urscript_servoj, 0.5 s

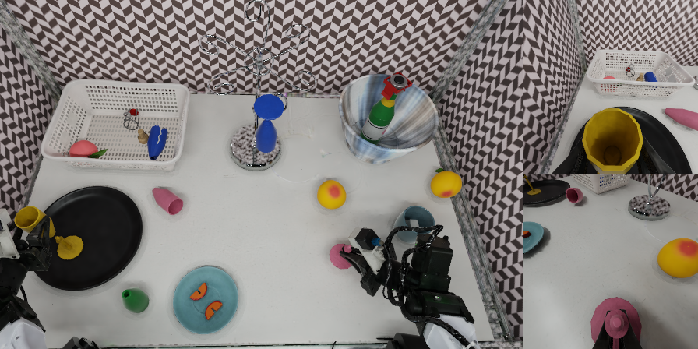R joints -8 47 14 -14 -47 -40, 221 -213 83, 56 65 -51, 76 -64 2, 7. L joints 53 49 18 10 52 15, 258 430 172, 97 0 -23, 0 -100 3, 46. Camera -12 4 851, 49 -4 -87, -2 -100 3
servoj([-0.1474, 0.8189, 0.2435, -0.2486, -0.8185, -0.6972]) # right
rq_move(235) # right
servoj([0.9312, 0.8619, 0.3219, 0.1779, 0.8999, 0.2638]) # left
rq_move(132) # left

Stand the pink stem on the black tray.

servoj([0.3366, 0.8258, 0.2231, 0.0354, -0.3940, -0.2521]) # right
rq_move(255) # right
rq_move(255) # left
